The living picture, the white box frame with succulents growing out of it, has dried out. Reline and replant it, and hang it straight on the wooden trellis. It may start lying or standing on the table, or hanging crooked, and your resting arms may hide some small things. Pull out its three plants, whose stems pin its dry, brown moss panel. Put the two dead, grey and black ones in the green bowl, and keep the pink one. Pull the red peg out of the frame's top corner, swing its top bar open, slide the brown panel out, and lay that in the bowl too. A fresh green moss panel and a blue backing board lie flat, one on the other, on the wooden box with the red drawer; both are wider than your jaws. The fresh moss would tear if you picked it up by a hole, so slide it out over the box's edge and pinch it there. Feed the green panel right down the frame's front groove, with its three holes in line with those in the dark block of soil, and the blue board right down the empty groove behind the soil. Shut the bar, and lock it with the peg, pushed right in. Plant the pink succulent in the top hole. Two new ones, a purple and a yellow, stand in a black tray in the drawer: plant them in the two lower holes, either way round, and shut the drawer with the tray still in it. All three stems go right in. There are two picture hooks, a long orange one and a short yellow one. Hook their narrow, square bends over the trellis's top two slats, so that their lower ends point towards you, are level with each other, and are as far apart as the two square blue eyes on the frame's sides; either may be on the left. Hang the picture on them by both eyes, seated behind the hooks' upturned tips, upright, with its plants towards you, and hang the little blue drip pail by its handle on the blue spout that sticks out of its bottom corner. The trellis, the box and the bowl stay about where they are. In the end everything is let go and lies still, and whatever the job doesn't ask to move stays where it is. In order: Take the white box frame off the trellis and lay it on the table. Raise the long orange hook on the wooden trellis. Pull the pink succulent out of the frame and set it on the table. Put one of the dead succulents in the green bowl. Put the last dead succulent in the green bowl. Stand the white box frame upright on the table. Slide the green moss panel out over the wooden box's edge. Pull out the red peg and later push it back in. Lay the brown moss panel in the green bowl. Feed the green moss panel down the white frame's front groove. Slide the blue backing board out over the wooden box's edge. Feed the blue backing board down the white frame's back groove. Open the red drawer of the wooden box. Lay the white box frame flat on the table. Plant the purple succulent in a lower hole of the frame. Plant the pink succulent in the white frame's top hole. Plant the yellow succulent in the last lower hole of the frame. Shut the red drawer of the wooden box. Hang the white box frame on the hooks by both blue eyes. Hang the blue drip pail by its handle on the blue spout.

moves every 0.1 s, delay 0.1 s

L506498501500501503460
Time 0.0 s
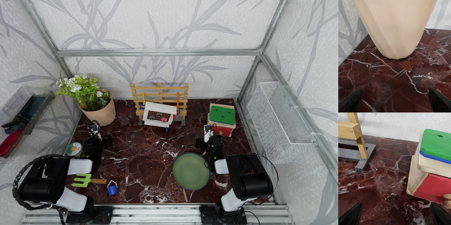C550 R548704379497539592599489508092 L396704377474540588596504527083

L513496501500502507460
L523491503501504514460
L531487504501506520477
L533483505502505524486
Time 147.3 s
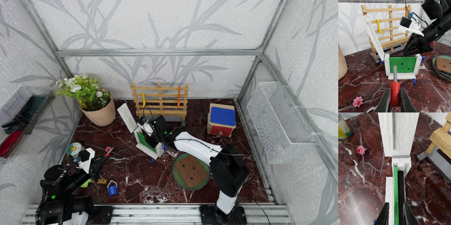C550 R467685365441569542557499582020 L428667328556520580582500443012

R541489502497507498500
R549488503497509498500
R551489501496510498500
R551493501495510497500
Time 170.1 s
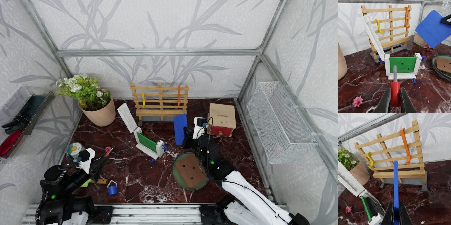C550 R513656360461525589590531531006 L428667328556520580582500443012

R463473498500478486495
R460474501500478486495
R457476503500477486495
R452480506500477486495
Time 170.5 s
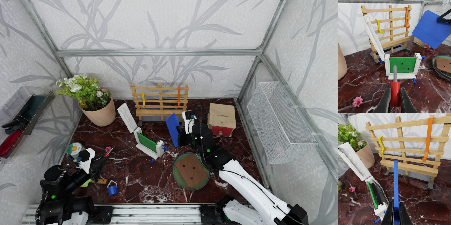C550 R502654360449543575586517548006 L428667328556520580582500443012

R450484508500477487495
R449488511501478488495
R449490513501479489495
R458488511503483492495
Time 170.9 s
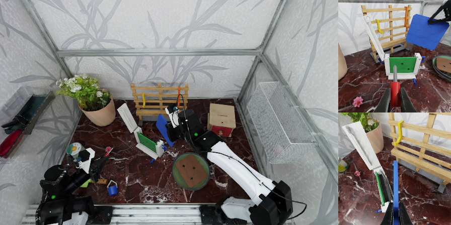C550 R489657364444558560577509563006 L428667328556520580582500443012

R457488513503483493495
R457488513504483494495
R458486515504485495495
R460489513504486496495
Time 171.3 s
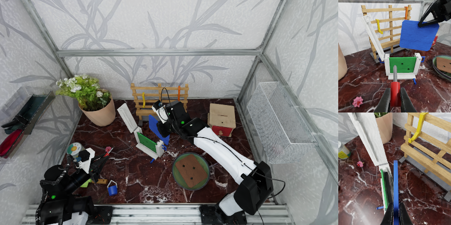C550 R480659367444566550569504572006 L428667328556520580582500443012

R465489510503487497495
R468488510504488498495
R473487509504491500495
R476490507505492501495
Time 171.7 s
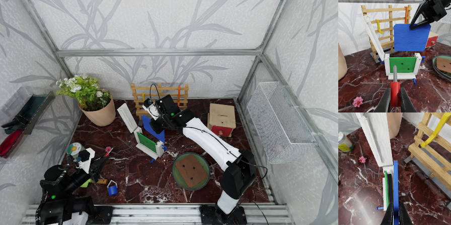C550 R474661369445572542562502578006 L428667328556520580582500443012

R478492506505493502495
R478492507505494503495
R478491508506494503495
R480491508506495505495
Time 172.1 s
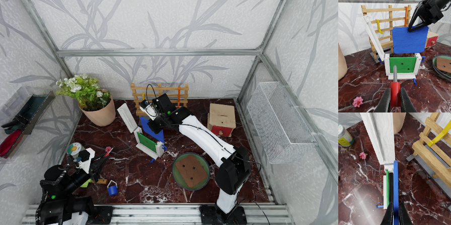C550 R473663369446575539560501580006 L428667328556520580582500443012

R481491507507496506495
R482491507507496506495
R482491507507497506495
R482489508507497506495
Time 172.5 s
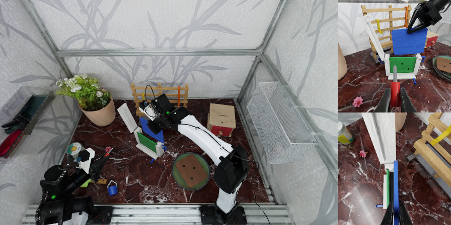C550 R472664369446575538559501581006 L428667328556520580582500443012

R482488508507497507495
R483488509507497507495
R483488509507497507495
R484489508507497506495
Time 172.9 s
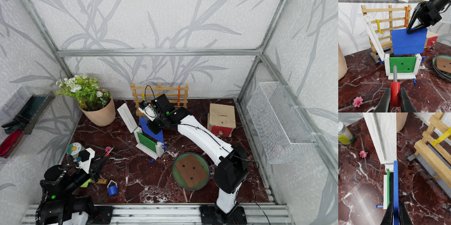C550 R471663369444573539558500582006 L428667328556520580582500443012

R487491507505498505495
R491494506504499504495
R495495505503500503495
R498495504
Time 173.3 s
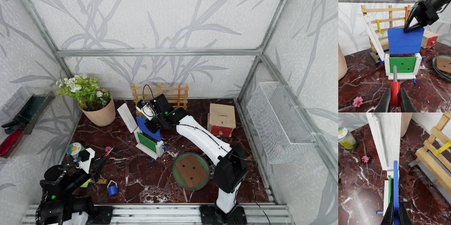C550 R468662371441570541556499583006 L428667328556520580582500443012

R499498502
R501500500
hold
hold
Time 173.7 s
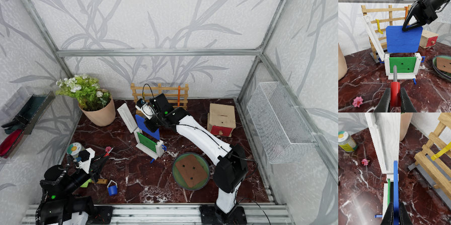C550 R467661371441569541556499583006 L428667328556520580582500443012

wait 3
R501501500
R501504500
R501506500
R501506500
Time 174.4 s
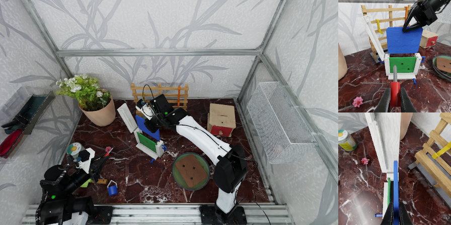C550 R468664371441570541556499583006 L428667328556520580582500443012

R500503501
R499501502
R499501501
R500502501
